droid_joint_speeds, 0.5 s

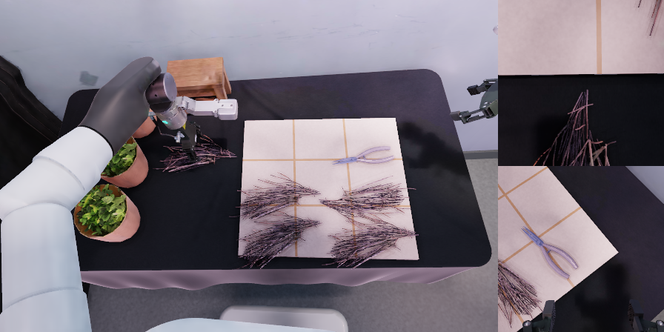R joints 112 61 -116 -65 57 28 61, 554 -343 277, 33 48 -81, 82 -58 -1, 69. L joints -87 26 112 -44 -29 15 -67, 544 263 72, 0 -14 -99, -100 -7 1, 69. Camera 137 9 866, 40 12 -91, 8 -99 -10

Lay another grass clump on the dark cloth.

[0.00, 0.00, 0.00, 0.00, 0.00, 0.00, 0.00, 0.01, -0.01, -0.07, -0.02, -0.33, -0.30, 0.38, 0.37, 0.00]
